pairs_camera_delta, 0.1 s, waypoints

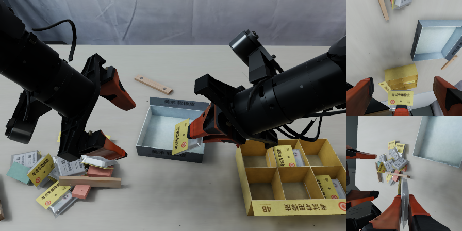R 37 23 436, -73 34 60, 68 46 57, 8. L -79 18 451, 59 49 64, 6 -82 58, 81. Camera 476, -1 -71 -71

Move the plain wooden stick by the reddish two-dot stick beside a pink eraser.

R: position x=+19 y=-12 z=-7 rotation rx=-1.8 ry=+0.0 rz=-0.3 grip=-8 | L: position x=-25 y=-4 z=+13 rotation rx=-0.7 ry=-3.0 rz=+1.7 grip=+1
